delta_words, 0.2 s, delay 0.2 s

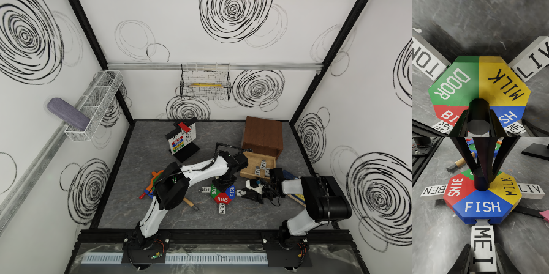R 201 860 343, -90 43 9, 10 0 100, 26. L 92 825 357, 0 100 0, 77 0 63, 26. Camera 894, 1 77 64, 100 -1 0

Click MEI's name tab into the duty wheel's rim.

R left 12 away 3 tipright 3 close 7 L left 2 down 1 tipaway 0 close 7
